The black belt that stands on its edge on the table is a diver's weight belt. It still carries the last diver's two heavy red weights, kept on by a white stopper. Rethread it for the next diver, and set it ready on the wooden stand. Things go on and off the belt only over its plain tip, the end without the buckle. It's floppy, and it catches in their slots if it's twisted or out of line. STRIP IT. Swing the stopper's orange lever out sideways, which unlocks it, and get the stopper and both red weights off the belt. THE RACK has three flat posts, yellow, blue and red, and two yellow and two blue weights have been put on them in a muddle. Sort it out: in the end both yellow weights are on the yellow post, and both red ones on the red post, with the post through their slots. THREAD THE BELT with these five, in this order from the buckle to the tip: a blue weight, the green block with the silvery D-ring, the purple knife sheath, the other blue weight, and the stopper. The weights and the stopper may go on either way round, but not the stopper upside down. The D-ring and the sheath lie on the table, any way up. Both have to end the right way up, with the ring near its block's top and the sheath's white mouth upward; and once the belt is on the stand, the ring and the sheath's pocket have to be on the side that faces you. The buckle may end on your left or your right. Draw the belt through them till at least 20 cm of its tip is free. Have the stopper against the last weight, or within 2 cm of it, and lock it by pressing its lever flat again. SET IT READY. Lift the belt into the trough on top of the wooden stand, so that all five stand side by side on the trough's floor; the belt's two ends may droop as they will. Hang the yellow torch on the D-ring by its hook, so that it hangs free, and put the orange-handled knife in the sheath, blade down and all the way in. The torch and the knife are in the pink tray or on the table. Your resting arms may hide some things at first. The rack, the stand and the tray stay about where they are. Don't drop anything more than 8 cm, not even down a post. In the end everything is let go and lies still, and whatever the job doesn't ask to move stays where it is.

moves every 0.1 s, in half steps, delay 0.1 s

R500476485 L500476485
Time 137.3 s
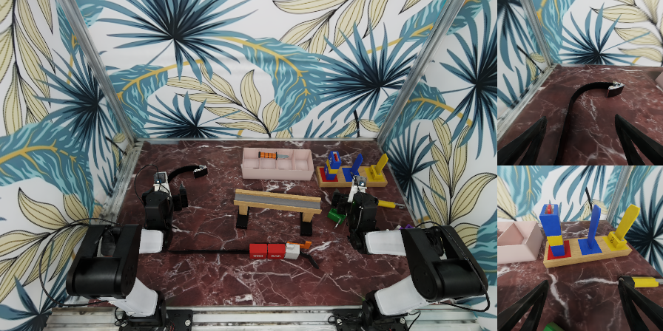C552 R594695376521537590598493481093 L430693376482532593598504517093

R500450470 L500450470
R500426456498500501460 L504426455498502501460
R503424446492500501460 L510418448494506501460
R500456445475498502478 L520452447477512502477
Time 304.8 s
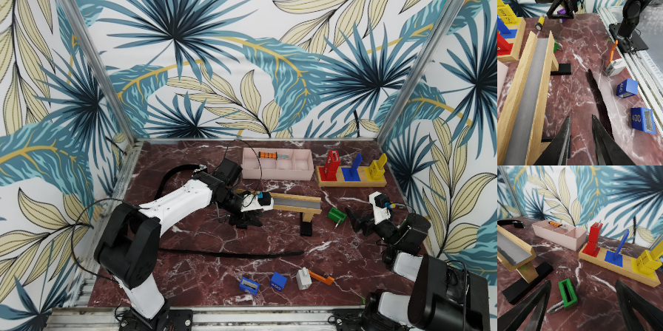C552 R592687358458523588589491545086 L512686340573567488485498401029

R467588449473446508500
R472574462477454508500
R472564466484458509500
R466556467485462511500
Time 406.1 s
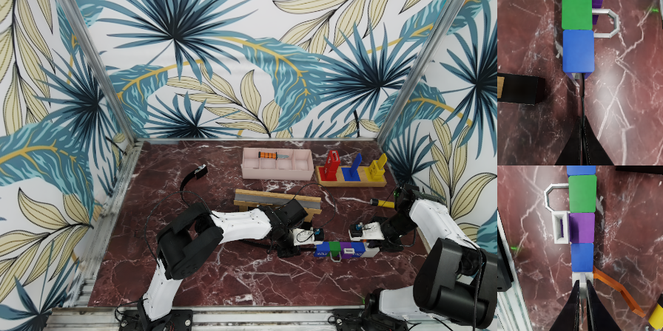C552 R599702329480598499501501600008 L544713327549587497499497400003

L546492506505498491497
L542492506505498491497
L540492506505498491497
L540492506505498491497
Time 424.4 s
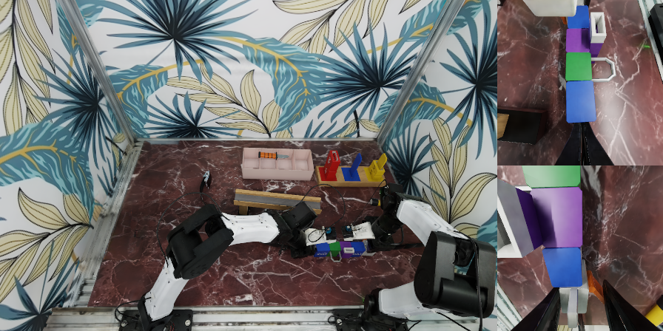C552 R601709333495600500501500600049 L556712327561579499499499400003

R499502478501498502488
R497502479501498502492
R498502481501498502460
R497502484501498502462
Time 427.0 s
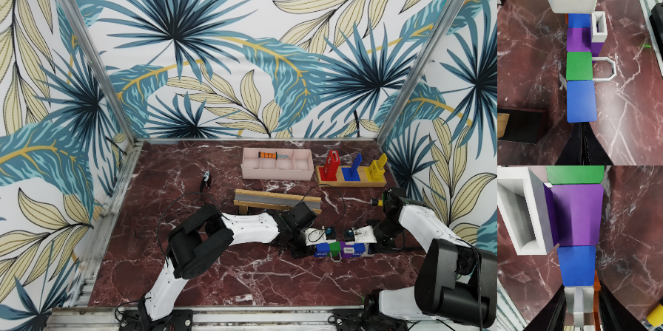C552 R601709330495600501500499600038 L556712327561579499500499400009

R498502496498500501514 L502500499500500500536
R503496507 L498502496499500503511
R505496511 L497504497499500503506
R505496511 L497504497
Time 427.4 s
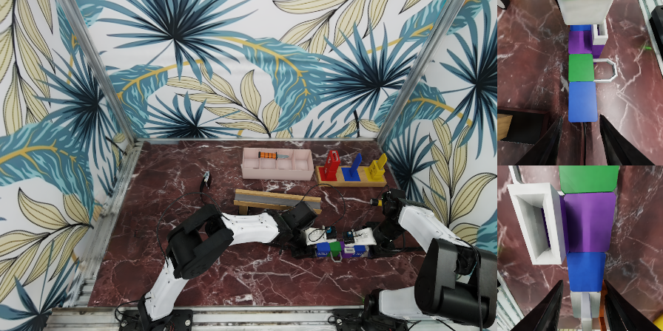C552 R600709328493600499500501600052 L557711328562579500500500400051

R505496511 L497504497
R505496511 L497504497
R505496511 L497504497
R505496511 L497504497
R507496510504498500500
R506496508504498505500
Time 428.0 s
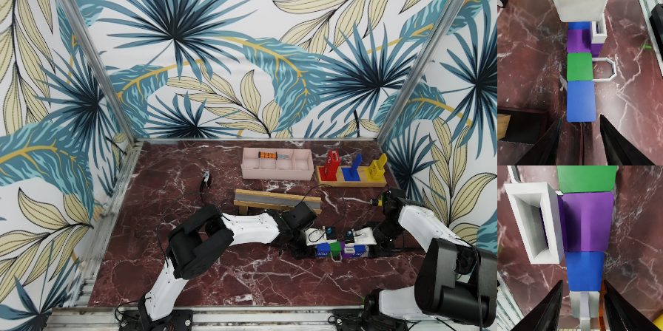C552 R600709329493600499500501600052 L557711327561579500500500400051

R507498506504498509500 L509498500500498496500
R502500505503498512500 L520494500500498489500
R500500504502496514500 L527492501499496483500
R497500503502496514500 L531492502500496480500
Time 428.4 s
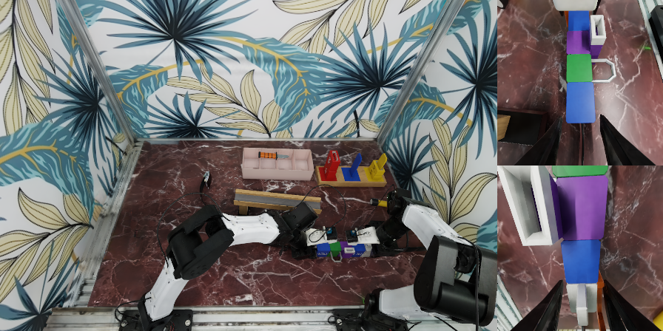C552 R602709329490600500501500600052 L558710327563578500500500400051

R496498502501496513500 L527496501499498483500
R493498499500496511500 L523502497496498486500
R493498499500496511500 L520506496496500486500
R493498499500496511500 L521510493494500487500
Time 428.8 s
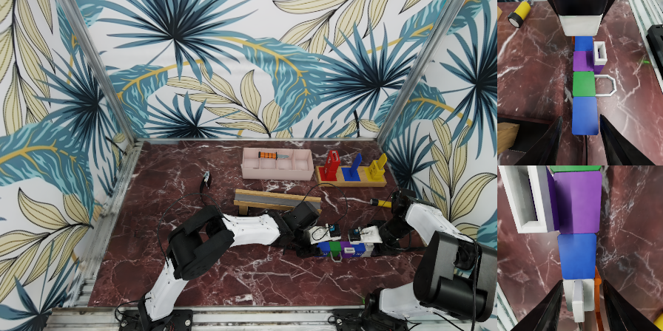C552 R603709330486599501500499600052 L562707329569572503503502400051

R494498496500496511500 L516514491495500489500
R494498496499496513500 L510520489493500494500
R494498496499496513500 L504526489492502497500
R494500496499498512500 L500526491493502499500
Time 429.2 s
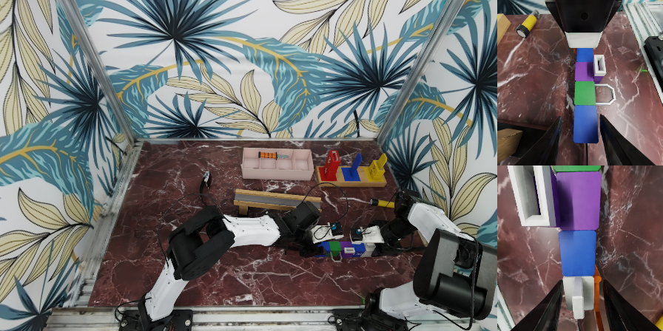C552 R603709330483599501500499600052 L564706329572569504503502400051

R492498497500498509500 L500528491493502499500
R489498496499498507460 L499528492494502501460
R489498496499498507460 L497528493494502501460
R492498497500498504465 L496526495496502502467
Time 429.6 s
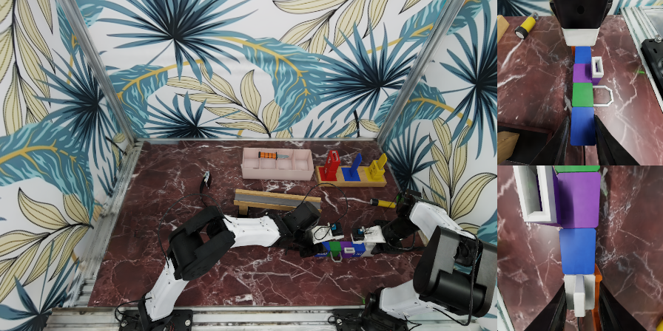C552 R603709330481598501499499600036 L564706328573568503503501400031

R492498497500498504465 L497526497497500503471
R492498497500500504465 L495526498498500505471
R492498497 L495524498498500505471
R492498497 L495526498
R492500497 L495524498
R492500497 L495524498
R492500497 L495524498
R492500497 L495524498
R492500497 L495524498
R492500497 L495524498
R492500497 L495524498
R494500496 L495524498
R495500498 L495524498
R495500498 L495524498
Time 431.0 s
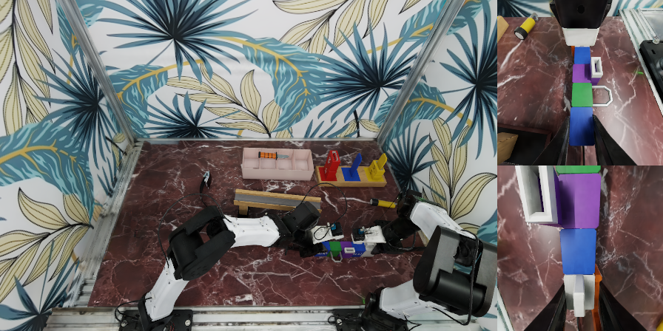C552 R604709330480598501499499600037 L565706328574567502503500400030

R495500498 L495524498
R497500497 L495524498
R497500497 L495524498
R495500498 L495524498
R495500498 L495524498
R497500497 L495524498
R497500497 L495524498
R497500497 L495524498
R497500497 L495524498498500505514
R497500497 L495524498498500505514
R497500497 L495524498498500505512
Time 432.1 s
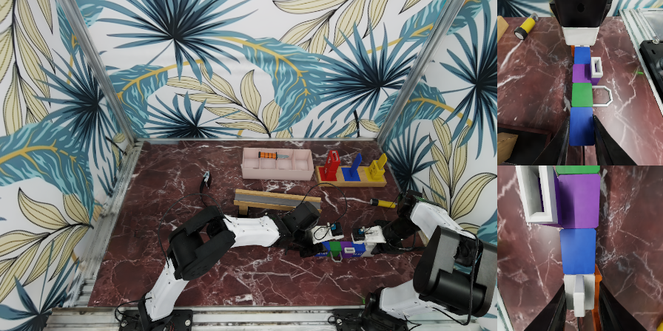C552 R603709330479598501500499600037 L565707328573568502502500400036

L497504499
R510502502499498494490 L503480503
R512502501499498492490 L504476505
R512502501499498492490 L505478507
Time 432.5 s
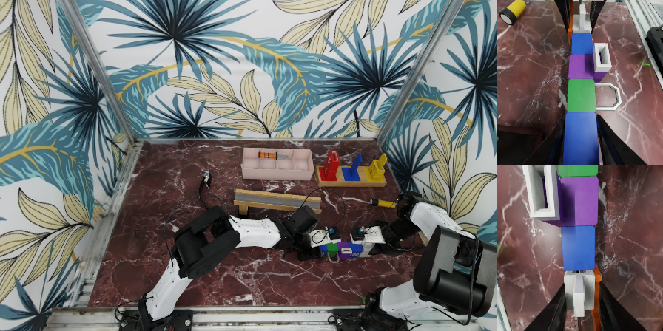C552 R601709330475597501500499600037 L563712327571570500502498400042

R512502501499498492490 L507480506504502494500
R513502501499500494490 L507480506504502494500
R513502501499500494490 L507480506504502494500
R512500503499500494490 L507480506502502495500
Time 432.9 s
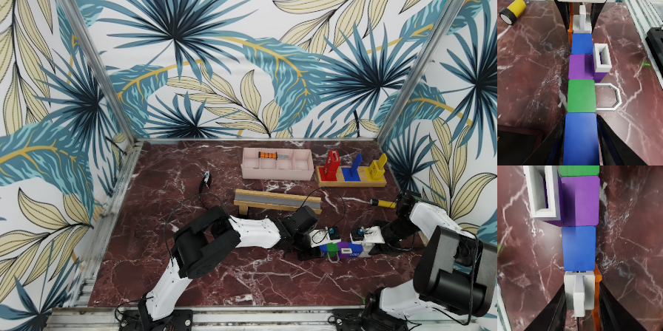C552 R601709329476597501499499600037 L563712327571570500502498400042

R512500503499500494490 L507480506502502495500
R512500503 L506480504503502497500
R511500504 L508480503505502496500
R510500507 L506482504
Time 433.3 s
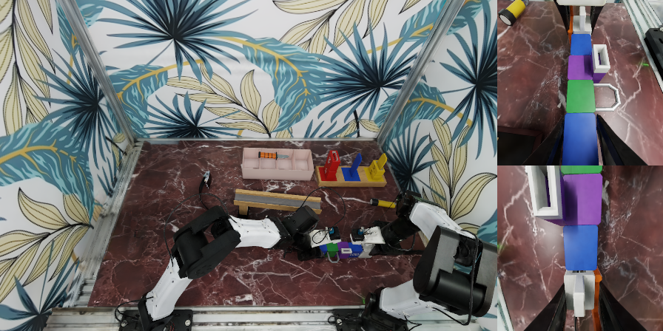C552 R602709329477597500499500600037 L564712327571570500502498400042

R508500508 L504484505
R508500508 L503486503
R505500507 L503488503
R502500505 L501494502
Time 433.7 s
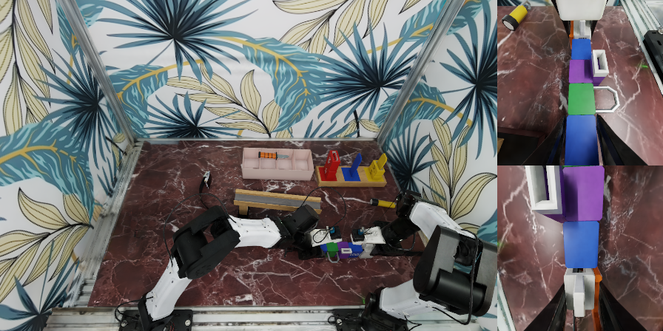C552 R602709329478598499499501600037 L564710327572569500501499400042

R501500506
R501500506
R502500505
R502500505
R501500506
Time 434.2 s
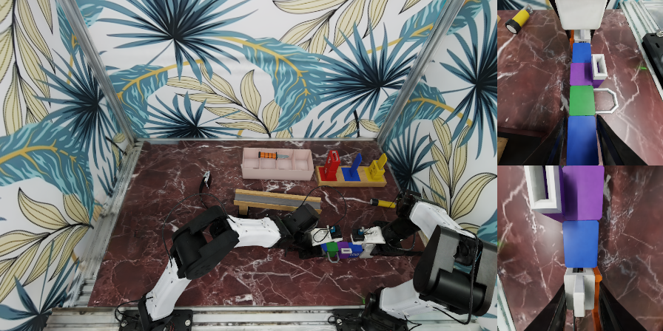C552 R602709329478598499499501600037 L564709327573569501501500400042

R500500504
hold
hold
hold
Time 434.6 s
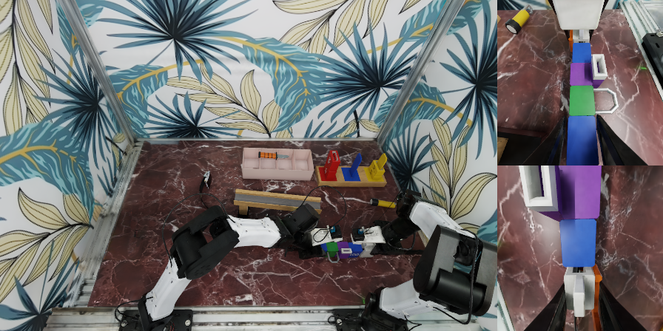C552 R603709330479598500499500600037 L564709327573569501501500400042

hold
L499504498498500501460
L499504498498500501460
L499504498498500501471
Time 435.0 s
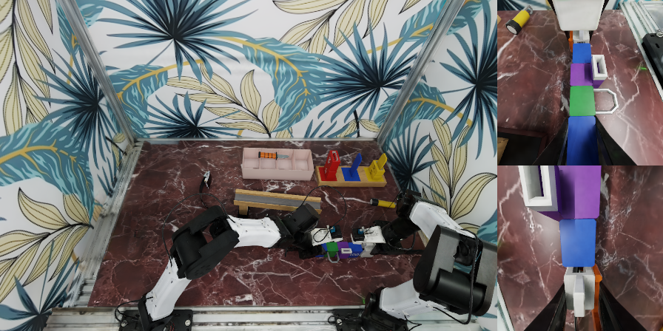C552 R603709330479598500499500600037 L564709327573569501501500400030

L499504498498500501471
L499504498498500501471
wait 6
R492480501 L499472503501502497490
R486460502503502501490 L498442505503502492490
R471440504 L491412508504504489490
R458426503 L484380514506504484490
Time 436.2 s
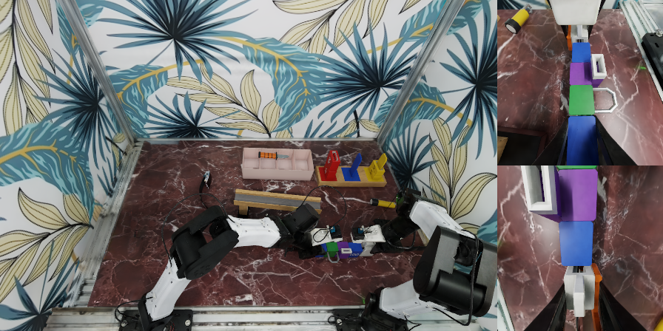C552 R602706331480598502497498600037 L563709327571570499501498400030

R439422501500508504490 L473352523512506477490
R449440494498510505490 L486360524515506474490
R444438492496514506490 L483346525517510469490
R436434493496516506490 L477348523517512469490
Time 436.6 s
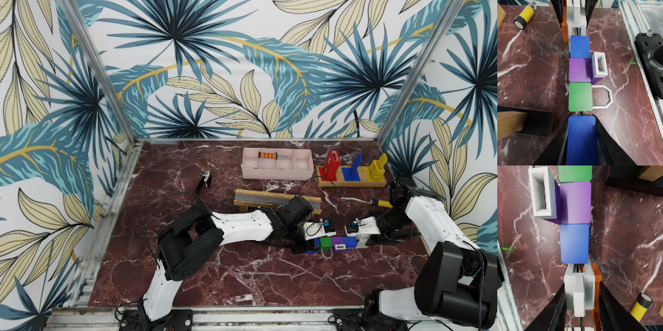C552 R595697333481598503497496600037 L556701329570572499502498400030

R422424497497514508490 L465346520515514469490
R417416500500516509490 L457344521516514471490
R417416495498518510490 L457344517518514470490
R417420495497520508490 L455350511516516471490
